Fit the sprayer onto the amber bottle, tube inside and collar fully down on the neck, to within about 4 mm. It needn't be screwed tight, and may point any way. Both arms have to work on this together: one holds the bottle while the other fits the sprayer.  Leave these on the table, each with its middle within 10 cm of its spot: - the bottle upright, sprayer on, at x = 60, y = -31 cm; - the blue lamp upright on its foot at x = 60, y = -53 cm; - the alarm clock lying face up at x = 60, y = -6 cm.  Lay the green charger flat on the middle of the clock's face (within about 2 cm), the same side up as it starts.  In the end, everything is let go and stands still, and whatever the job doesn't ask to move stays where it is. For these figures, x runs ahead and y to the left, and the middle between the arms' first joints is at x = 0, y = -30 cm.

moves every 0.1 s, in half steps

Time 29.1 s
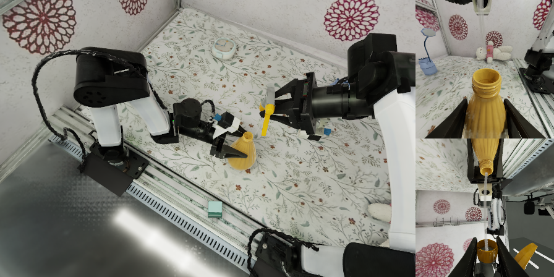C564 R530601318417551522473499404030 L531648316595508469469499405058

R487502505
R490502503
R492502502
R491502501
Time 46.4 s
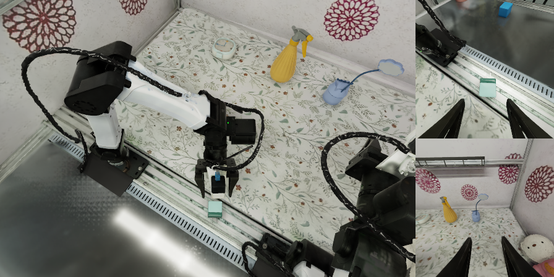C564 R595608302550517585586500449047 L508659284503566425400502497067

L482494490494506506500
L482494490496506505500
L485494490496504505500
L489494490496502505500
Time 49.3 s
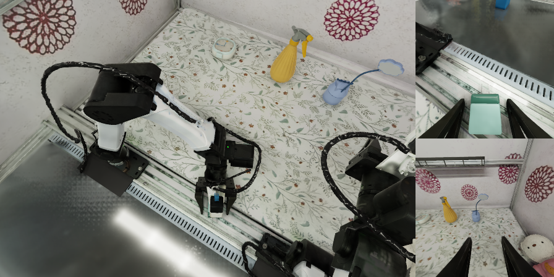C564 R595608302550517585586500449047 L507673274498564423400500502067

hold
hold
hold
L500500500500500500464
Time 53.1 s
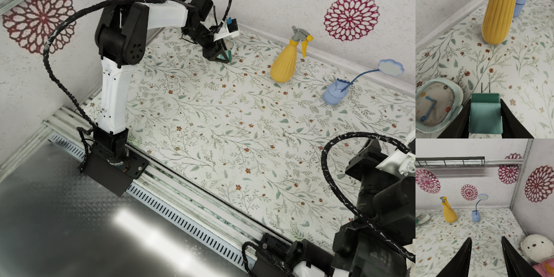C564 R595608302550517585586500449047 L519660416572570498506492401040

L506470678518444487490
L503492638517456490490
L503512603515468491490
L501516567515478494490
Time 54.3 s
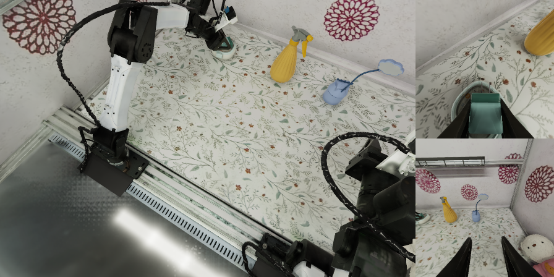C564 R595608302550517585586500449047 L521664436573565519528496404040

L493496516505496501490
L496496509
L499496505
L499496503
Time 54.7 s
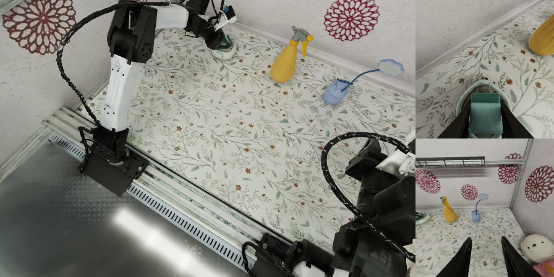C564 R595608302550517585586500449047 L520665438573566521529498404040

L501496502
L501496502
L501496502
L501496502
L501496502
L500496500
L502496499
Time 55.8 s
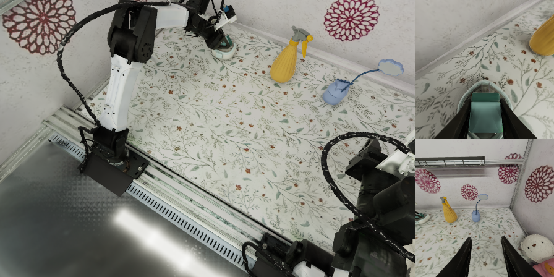C564 R595608302550517585586500449047 L520664438572566521529498404051

L502498499502500499514
hold
hold
hold
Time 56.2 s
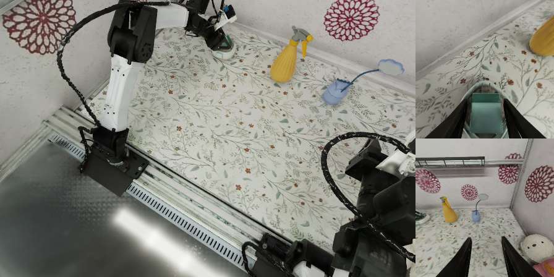C564 R595608302550517585586500449047 L520664439573565522529499404058

hold
L500500496
L500500496
L501498497
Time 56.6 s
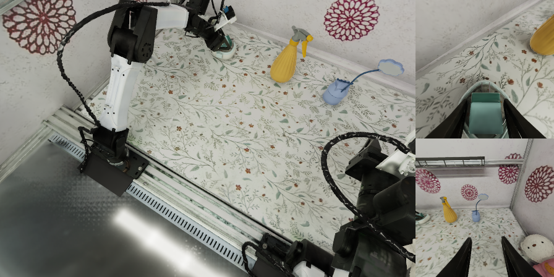C564 R595608302550517585586500449047 L520665438572566521529499404058

L499482498
L499470498
L493450497
L491428496
L482410497
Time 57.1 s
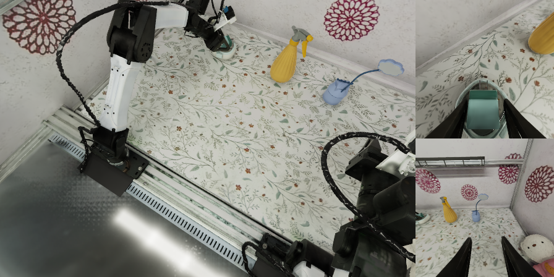C564 R595608302550517585586500449047 L519664437572567520530497405058

L475398497
L474410499
L477430497
L488454496
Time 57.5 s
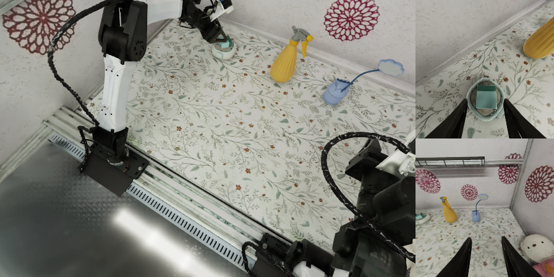C564 R595608302550517585586500449047 L516654437571566522531499405058

L496468493
L500468496
L501466497
L501466497502504496500
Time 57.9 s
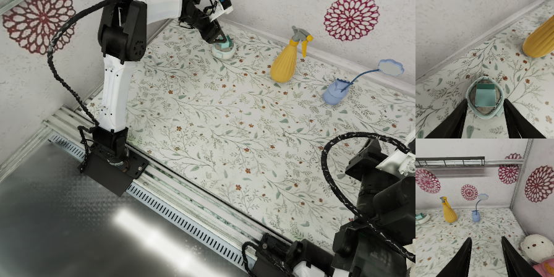C564 R595608302550517585586500449047 L515655437571567521531498405058

L501466497502504496500
L502466499504504495500
L500470500504502495500
L500480500
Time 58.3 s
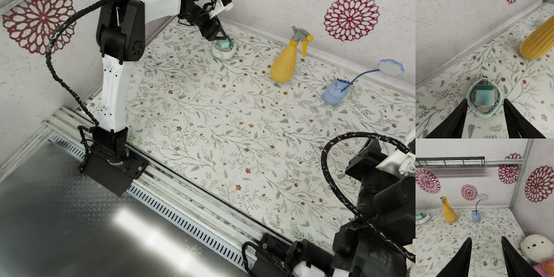C564 R595608302550516585586500449047 L515651437572566521530499404058

L501494502
L501504502
L501508502
L500508500
L500508500
L500508500
L500508500
L500508500
L500508500
L500508500
L500508500
L500508500
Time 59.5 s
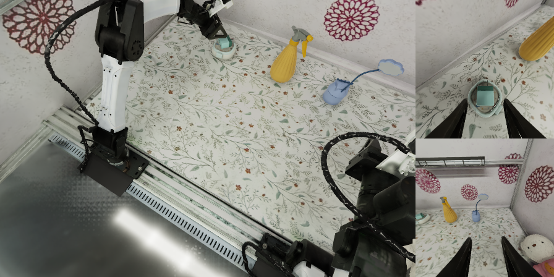C564 R595608302550516585586500449047 L515649437573565522529499404058

L500508500
L500508500
L499508498
L499508498
L499508498
L499508498
L499508498
L500506500
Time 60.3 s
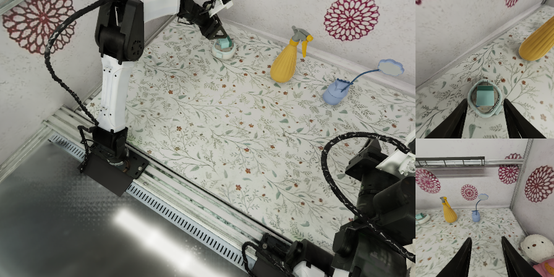C564 R595608302550516585586500449047 L515650437573565522529499404058

done
